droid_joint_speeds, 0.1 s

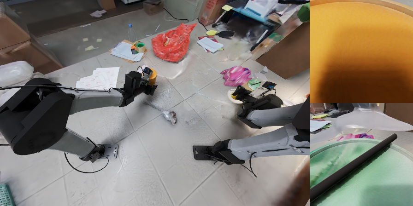R joints -42 106 29 65 -15 -3, 357 -571 97, 88 -44 -19, -45 -90 -1, 91. L joints -33 106 51 25 1 -1, 408 37 84, 72 -50 -49, -56 -83 2, 92. Camera 48 5 553, 42 0 -91, 1 -100 0

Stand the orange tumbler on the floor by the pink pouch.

[-0.01, -0.14, -0.13, -0.06, 0.07, 0.02, 0.00, -0.01, -0.12, -0.15, 0.05, 0.00, 0.01, 0.00]
